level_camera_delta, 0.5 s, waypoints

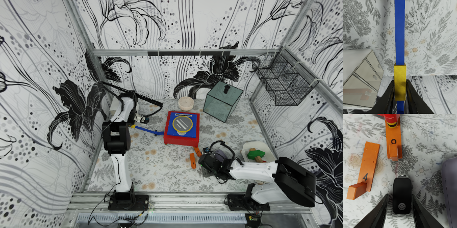R 202 886 315, -10 90 42, 97 -1 25, 49. L -276 775 554, -28 96 1, -3 1 -100, 20. Camera 901, -1 77 63, 100 1 0

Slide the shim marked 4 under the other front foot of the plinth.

R500490497500500501501 L500500500500500500484
